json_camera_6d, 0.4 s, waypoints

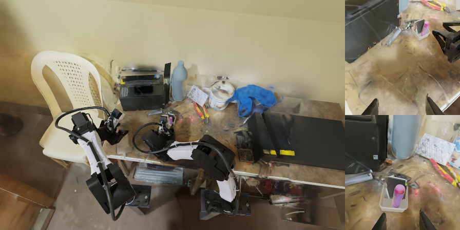R -19 54 1009, 22 -60 77, 97 8 -22, 35. L -231 62 897, 52 -15 84, 74 57 -36, 52. Camera 970, 2 -53 -85
{"right": {"position": [-0.019, 0.054, 1.009], "rotation": [-0.076, -0.798, -0.598, 0.971, 0.076, -0.225], "gripper": 0.035}, "left": {"position": [-0.231, 0.062, 0.897], "rotation": [0.426, -0.810, -0.404, 0.742, 0.568, -0.357], "gripper": 0.052}}

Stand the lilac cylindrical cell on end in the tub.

{"right": {"position": [-0.039, 0.057, 0.958], "rotation": [0.145, -0.904, -0.401, 0.982, 0.180, -0.051], "gripper": 0.034}, "left": {"position": [-0.231, 0.062, 0.897], "rotation": [0.424, -0.811, -0.403, 0.741, 0.566, -0.360], "gripper": 0.052}}
